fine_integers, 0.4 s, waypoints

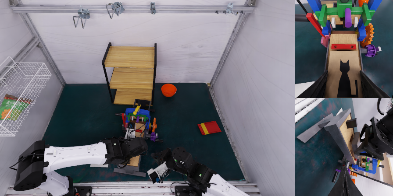R 149 -100 115, 49 74 -46, 40 28 88, 0. L 215 6 127, 69 -12 -72, -17 -99 0, 68. Camera -139 -67 873, 66 0 -75, -1 -100 0
14870,-10008,11519,9377,23356,15073,0,21481,608,12718,28387,-2388,11527,6813

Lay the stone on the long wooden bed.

14873,-10005,11527,9377,23356,15073,0,22007,538,12563,28416,-2227,11529,2695
